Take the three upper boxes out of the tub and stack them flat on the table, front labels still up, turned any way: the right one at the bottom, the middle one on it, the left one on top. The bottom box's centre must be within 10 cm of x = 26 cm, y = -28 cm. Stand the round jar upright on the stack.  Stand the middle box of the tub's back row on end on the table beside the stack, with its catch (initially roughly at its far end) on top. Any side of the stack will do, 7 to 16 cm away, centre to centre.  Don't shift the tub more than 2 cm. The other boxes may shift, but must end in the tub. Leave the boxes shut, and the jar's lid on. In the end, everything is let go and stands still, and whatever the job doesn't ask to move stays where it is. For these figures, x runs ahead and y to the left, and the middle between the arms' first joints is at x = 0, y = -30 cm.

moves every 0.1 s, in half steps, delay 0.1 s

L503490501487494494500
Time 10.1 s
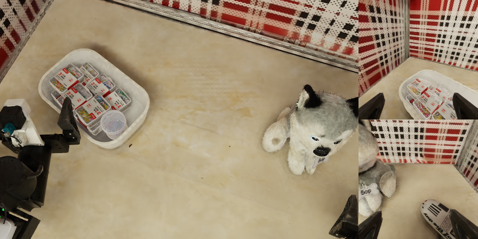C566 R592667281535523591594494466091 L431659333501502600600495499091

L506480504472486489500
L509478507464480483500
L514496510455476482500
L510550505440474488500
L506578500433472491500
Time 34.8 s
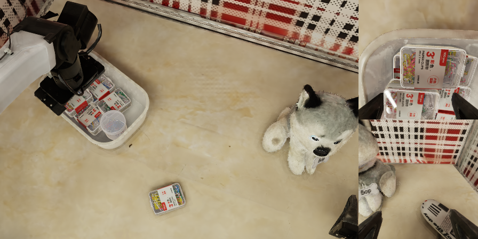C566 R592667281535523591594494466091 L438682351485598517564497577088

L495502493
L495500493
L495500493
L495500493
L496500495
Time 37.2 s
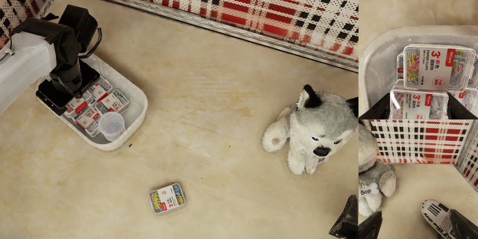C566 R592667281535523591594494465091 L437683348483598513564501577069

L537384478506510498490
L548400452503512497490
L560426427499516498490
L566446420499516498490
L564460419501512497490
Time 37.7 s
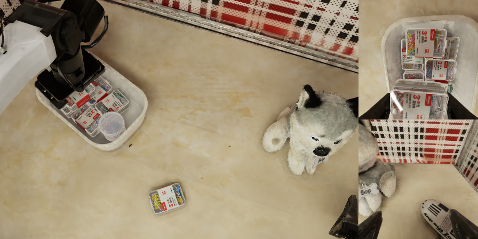C566 R592667281535523591594494465091 L444668344484598515569501572069

L563468421503510497490
L545470447505506496490
L546472451507506495490
L549478448507506495490
L557482436507508495490
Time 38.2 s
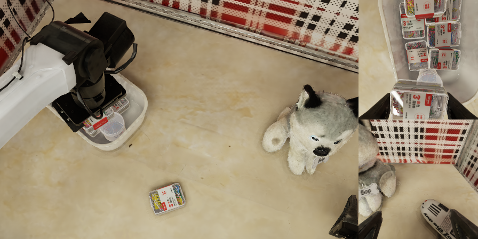C566 R592667281535523591594494466091 L454667331484598514575503566069

L551478453508506493490
L554480457510508492490
L555484454509508490490
L559490440508510493490
L551486453507506491490
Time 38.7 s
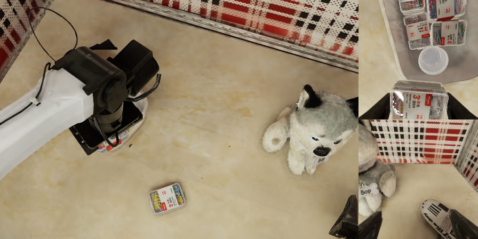C566 R592667281535523591594494466091 L463668319484598515580504560069

L554486455509506490490
L555490454509506490490
L561494441507510491490
L553490453507508491490
L553492453507508491490
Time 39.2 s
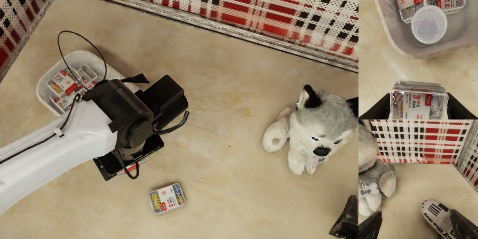C566 R592667281535523591594494466091 L473670308485597516585504553069

L553492453507506489490
L560496442505508492490
L551490453505506492490
L549494454505506492490
L541498461504504492490
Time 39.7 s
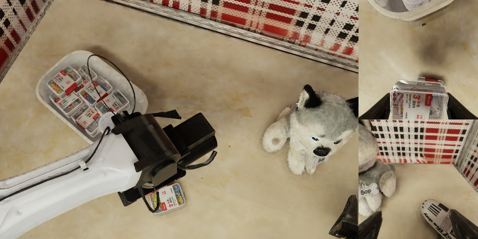C566 R592667281535523591594494466091 L482672298488597519589503546069

L541500461502504493490
L539502462502506495490
L534504466500504496490
L528506473
L523506481501500497490
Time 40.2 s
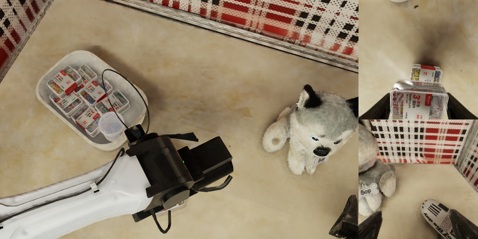C566 R592667281535523591594494466091 L488672292490597520591500542069

L517510489
L513514495
L510518498
L506522500
L505520502
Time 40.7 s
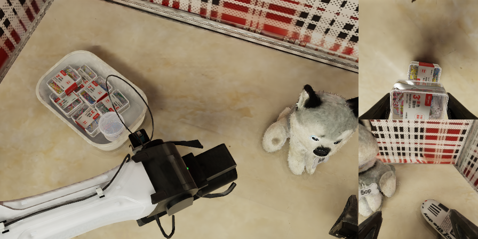C566 R592667281535523591594494466091 L489673290491597521591499542069

L507514502
L508508499
L508506497
L506506498
L505506496
